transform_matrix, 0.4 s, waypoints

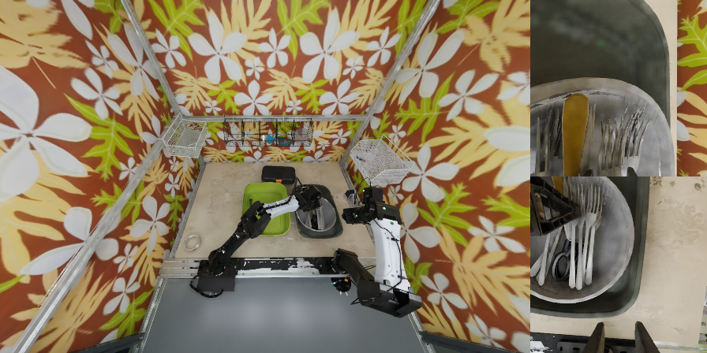R 184 -335 203, 36 3 -93, 8 -100 0, 25. L 307 -243 77, 25 -62 -74, 0 -77 64, 28. Camera -119 64 893, 63 0 -78, -1 -100 0
right matrix: 0.928 0.080 0.363 0.184 0.075 -0.997 0.028 -0.335 0.364 0.001 -0.931 0.203; gripper: 0.025
left matrix: 0.967 0.000 0.253 0.307 0.162 -0.769 -0.619 -0.243 0.195 0.640 -0.744 0.077; gripper: 0.028

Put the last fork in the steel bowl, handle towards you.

right matrix: 0.928 0.080 0.364 0.184 0.075 -0.997 0.028 -0.335 0.365 0.001 -0.931 0.203
left matrix: 0.974 -0.084 0.211 0.338 0.054 -0.818 -0.573 -0.148 0.221 0.569 -0.792 0.124; gripper: 0.027
